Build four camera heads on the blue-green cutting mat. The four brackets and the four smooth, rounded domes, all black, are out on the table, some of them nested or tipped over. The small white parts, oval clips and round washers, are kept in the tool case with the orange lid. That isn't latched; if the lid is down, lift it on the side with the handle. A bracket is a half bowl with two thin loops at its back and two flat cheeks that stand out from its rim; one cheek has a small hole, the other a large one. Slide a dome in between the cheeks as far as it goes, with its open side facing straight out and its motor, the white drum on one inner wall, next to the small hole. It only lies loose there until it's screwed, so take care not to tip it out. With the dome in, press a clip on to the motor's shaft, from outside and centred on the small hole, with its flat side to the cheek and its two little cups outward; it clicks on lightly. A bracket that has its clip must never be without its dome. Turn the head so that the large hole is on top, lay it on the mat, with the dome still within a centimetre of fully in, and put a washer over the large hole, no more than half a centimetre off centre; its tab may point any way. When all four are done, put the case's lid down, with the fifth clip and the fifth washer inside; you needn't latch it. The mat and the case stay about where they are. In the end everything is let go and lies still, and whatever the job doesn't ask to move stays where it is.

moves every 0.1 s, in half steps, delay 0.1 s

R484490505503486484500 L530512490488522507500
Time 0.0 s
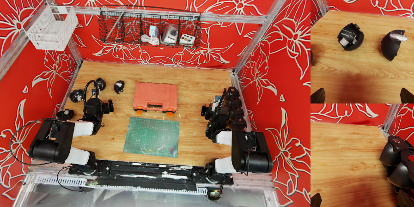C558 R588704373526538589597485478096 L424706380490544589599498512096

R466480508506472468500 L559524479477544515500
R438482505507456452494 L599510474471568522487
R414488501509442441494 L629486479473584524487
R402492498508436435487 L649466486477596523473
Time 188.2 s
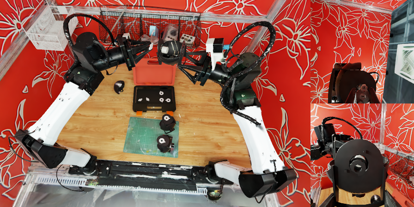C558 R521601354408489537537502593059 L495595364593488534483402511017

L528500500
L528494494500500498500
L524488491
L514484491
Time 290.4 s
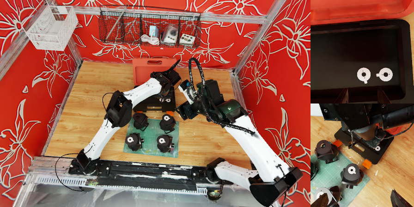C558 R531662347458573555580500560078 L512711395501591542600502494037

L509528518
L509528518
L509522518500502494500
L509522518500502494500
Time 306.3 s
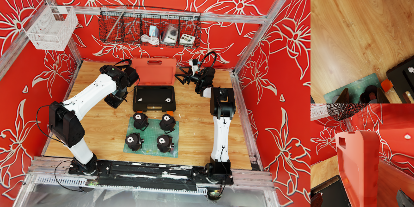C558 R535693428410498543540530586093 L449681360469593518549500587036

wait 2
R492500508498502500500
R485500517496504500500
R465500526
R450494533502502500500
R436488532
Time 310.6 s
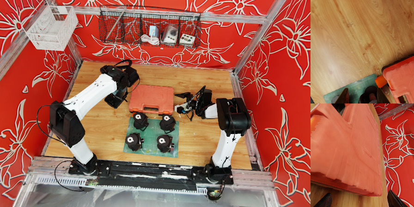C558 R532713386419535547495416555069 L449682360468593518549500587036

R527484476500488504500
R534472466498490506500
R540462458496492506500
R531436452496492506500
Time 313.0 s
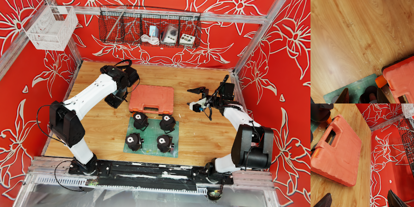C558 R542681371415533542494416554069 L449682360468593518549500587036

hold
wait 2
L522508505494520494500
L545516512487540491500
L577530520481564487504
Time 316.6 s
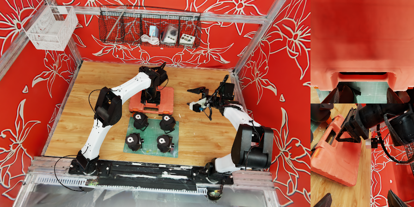C558 R542681371416533542494416554069 L496708375500600502600500493061

L508538506
L504548504
L504548504
L506542506
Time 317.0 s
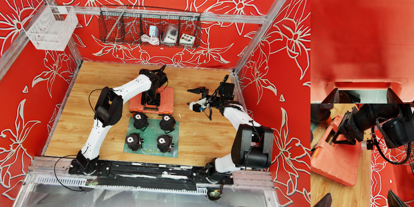C558 R542681371416533542494416554069 L496713375500600502600500493061

L506538506
L504532504500500500500
L504528504
L502520504
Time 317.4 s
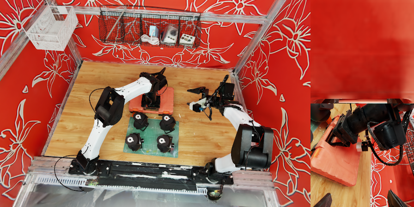C558 R542681371416533542494416554069 L496718374501600501600499493061

L500516504
L502512508500498502500
L505510510
L511508515
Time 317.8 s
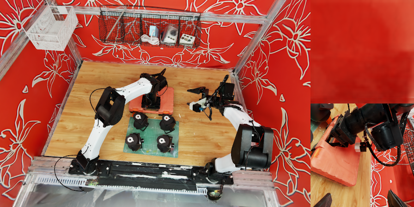C558 R542681371416533542494416554069 L496719374501600500600499493061

L517508519
L523508523
L525508525
L530510528
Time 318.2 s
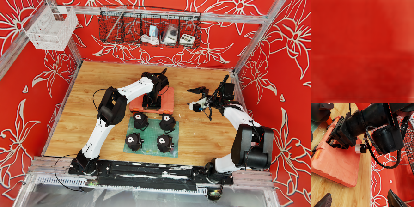C558 R542681371416533542494416554069 L498719375499600499600501492061

L530510528
L530510528
L523510525504498498500
L515510517
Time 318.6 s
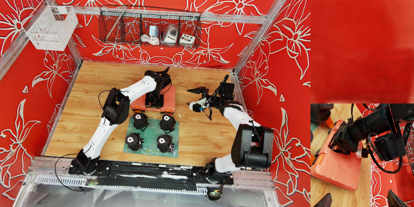C558 R542681371416533542494416554069 L501719378499600499600501492061

L511510511
L506506508
L504502506502498502500
L500490502500498502500
L498476500500498502500
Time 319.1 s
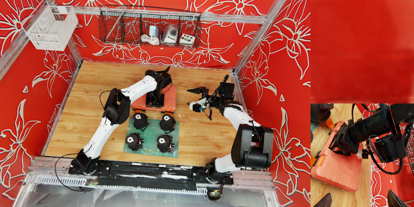C558 R542681371416533542494416554069 L502719378499600499600501492061

L498456502
L498440502500500502500
L499426510506502500500
L495424512510506499500
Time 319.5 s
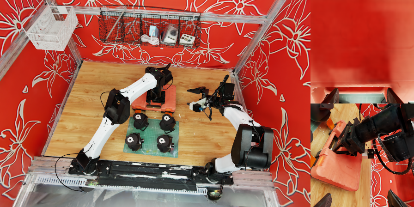C558 R542681371416533542494416554069 L503712380502600502600498492061

L472424504512508501500
L452420499516510503500
L432406494520510503500
L432378502530512494500
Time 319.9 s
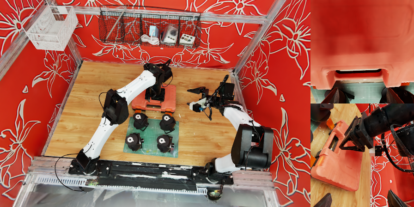C558 R542681371416533542494416554069 L501705378500600503599500487061

L435366516535512490500
L435374520535512490500
L435390518534512492500
L433400512530512494500
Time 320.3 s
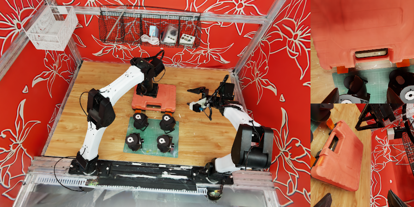C558 R542681371416533542494416554069 L491688377505599515598498481061

L432398510530512494500
L435392512532512492500
L434392508532512492500
L434392506532512492500
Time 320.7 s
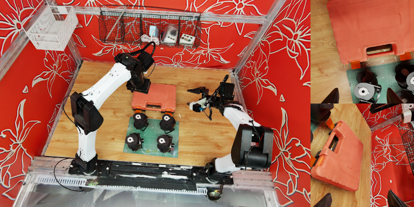C558 R542681371416533542494416554069 L482675376510596525597497474061

L434394506532514494500
L436396504532514494500
L436398502530512494500
L436398498530512492500
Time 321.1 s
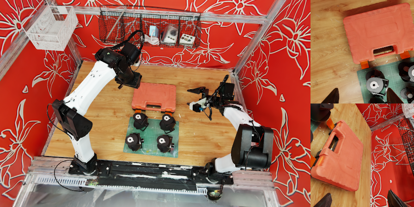C558 R542681371416533542494416554069 L473662376515592536595497468061

L440402497528510492500
L446402497528510490500
L456408496526508491500
L462414496524506491500
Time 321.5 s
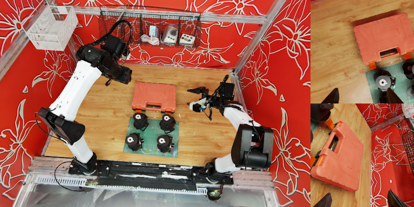C558 R542681371416533542494416554069 L463651377518588545593499464061

L468428496520504493500
L474438495518504493500
L482450495516502493500
L486456495514502493500
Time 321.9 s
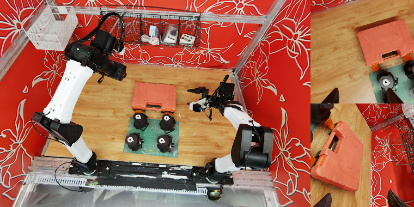C558 R542681371416533542494416554069 L460645377520585549593499463061

L490458497514500493500
L492460496512500495500
L492462496512498495500
L492462498512498495500
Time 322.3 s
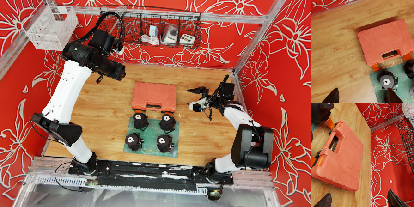C558 R542681371416533542494416554069 L459644376521584549592499461061

L492466498512498495500
L492468498510498495500
L494476498508498496500
L498484500
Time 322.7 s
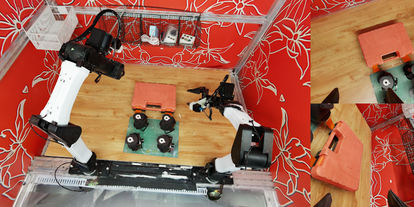C558 R542681371416533542494416554069 L458640376522582553592499462061

hold
L502504504
L502504504
L502504504
L502504504
L502504504
L502504504
L502504504
L500504504
L500504504
L500504502
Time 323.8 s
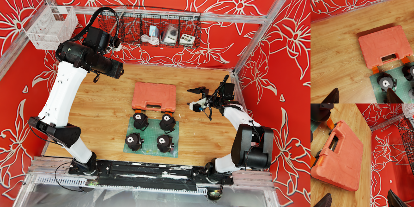C558 R542681371416533542494416554069 L458639376523581554593499462061

L502504502
L502504502
L500504500
L502504500
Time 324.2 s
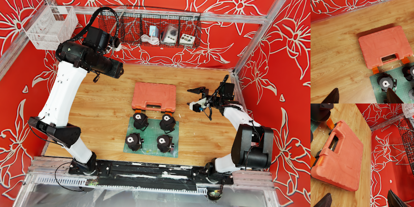C558 R542681371416533542494416554069 L458639376523581554593499462061

L502504500
hold
hold
hold
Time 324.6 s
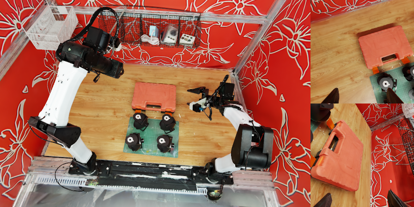C558 R542681371416533542494416554069 L458639376523581554593499462061

hold
hold
hold
hold
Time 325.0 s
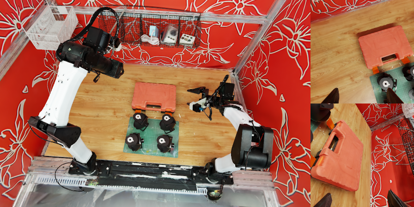C558 R542681371416533542494416554069 L458639376523581554593499462061

done
